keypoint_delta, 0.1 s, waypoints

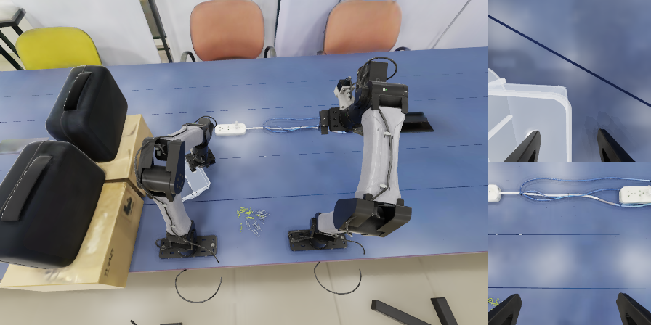R 272 534 467, -4 88 47, 100 2 5, 92. L -206 807 489, -19 98 5, 85 14 51, 56. Camera 835, -2 84 53, 100 3 0

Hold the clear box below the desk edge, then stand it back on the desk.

L501505498489500489497496495
